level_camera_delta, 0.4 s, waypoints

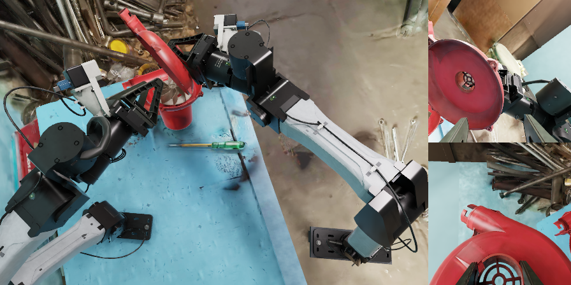R -101 553 333, -85 18 49, 17 98 -7, 41. L -136 490 225, 52 14 84, 63 -73 -26, 54. Camera 881, -4 97 24, 100 4 0

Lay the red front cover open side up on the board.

R500500500500500500459 L538508538499506493490
